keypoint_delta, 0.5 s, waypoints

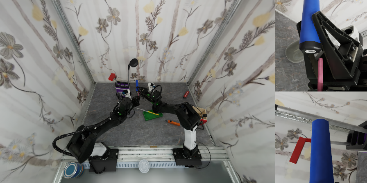R 9 653 563, -75 -11 65, 7 97 25, 24. L 11 660 473, 52 25 82, 64 -75 -18, 14. Camera 897, 1 78 63, 100 -1 0

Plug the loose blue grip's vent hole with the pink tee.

R500500500502524506498476494 L497504501489515504506494498
